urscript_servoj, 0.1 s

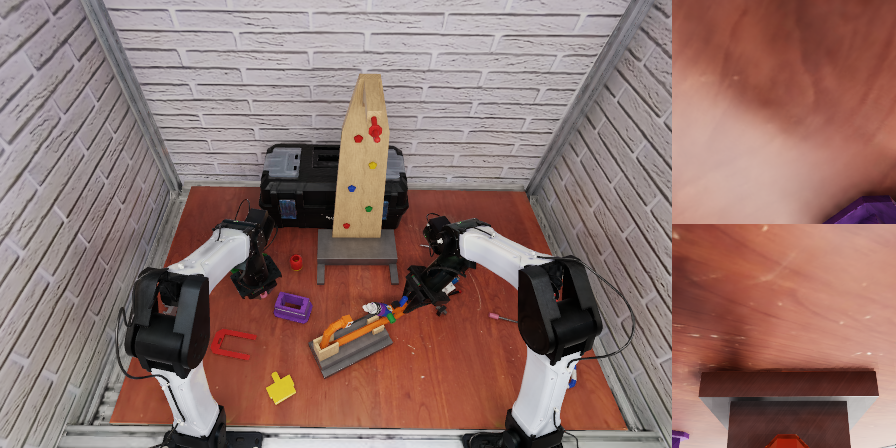R joints 18 112 80 -65 -36 78, 292 -110 74, -27 54 -80, -89 -45 0, 16. L joints -10 104 74 -58 1 -45, 332 239 60, 4 -3 -100, 57 -82 5, 20. Camera -116 65 887, 63 -1 -78, 1 -100 1
servoj([0.3100, 1.9535, 1.4040, -1.1383, -0.6323, 1.3651]) # right
rq_move(211) # right
servoj([-0.1829, 1.8147, 1.2973, -1.0077, 0.0173, -0.7920]) # left
rq_move(200) # left

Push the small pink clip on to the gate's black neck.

rq_move(255) # right
servoj([-0.2064, 1.7545, 1.2697, -0.9730, 0.0323, -0.6417]) # left
rq_move(218) # left
